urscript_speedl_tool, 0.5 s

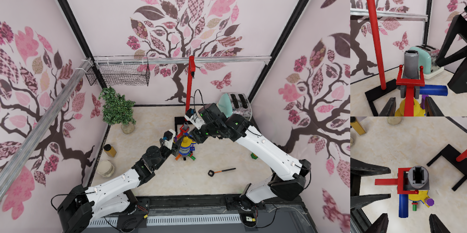R 83 581 385, -47 79 40, 67 3 74, 50. L 13 610 385, 61 -2 79, 79 0 -61, 34. Camera 894, -1 76 65, 100 1 0

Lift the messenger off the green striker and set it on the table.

speedl(in_tool([-0.115, 0.166, -0.039, -0.67, -0.05, 0.89]), a=5) # right
rq_move(107) # right
speedl(in_tool([0.000, 0.000, 0.000, 0.00, 0.00, 0.00]), a=5) # left
rq_move(153) # left
